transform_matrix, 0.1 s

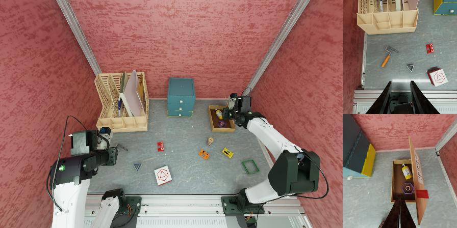R 461 -287 187, 72 0 -69, -3 -100 -3, 0. L 177 322 234, 51 0 -86, 0 -100 0, 40. Camera -47 59 799, 63 -1 -78, 0 -100 1
right matrix: 0.691 -0.032 0.723 0.461 -0.042 -0.999 -0.005 -0.287 0.722 -0.027 -0.691 0.187; gripper: 0.000
left matrix: 0.863 0.002 0.505 0.177 0.003 -1.000 -0.002 0.322 0.505 0.003 -0.863 0.234; gripper: 0.040

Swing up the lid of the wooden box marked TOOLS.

right matrix: 0.714 -0.023 0.700 0.463 -0.015 -1.000 -0.017 -0.296 0.700 0.002 -0.714 0.155
left matrix: 0.864 0.001 0.504 0.176 0.003 -1.000 -0.002 0.321 0.504 0.003 -0.864 0.234
